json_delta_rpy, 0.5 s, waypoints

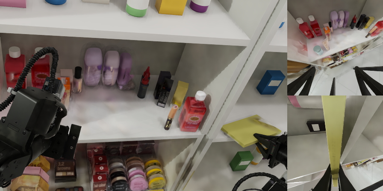R 258 -443 29, 89 37 -27, -26 -7 -96, 12. L 201 199 179, 75 -31 -58, -38 -93 0, 94. Camera -250 209 703, 69 -30 -66, -22 -95 21

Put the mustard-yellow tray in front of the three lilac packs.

{"right": {"position": {"x": -37.2, "y": 7.6, "z": 45.3}, "rotation": {"roll": -2.1, "pitch": 30.6, "yaw": -13.3}, "grip": 0.00}, "left": {"position": {"x": -0.2, "y": -0.1, "z": 0.4}, "rotation": {"roll": -0.4, "pitch": -0.7, "yaw": 0.3}}}
